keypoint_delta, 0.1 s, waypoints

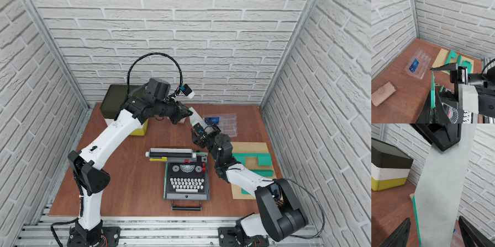R 74 670 527, -41 6 91, 78 -50 38, 74. L 23 575 519, 80 52 30, 40 -8 -91, 4. Camera 905, 1 78 63, 100 -1 0

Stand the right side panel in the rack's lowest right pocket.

R500502499526482515477515489 L499498499499500505502499497
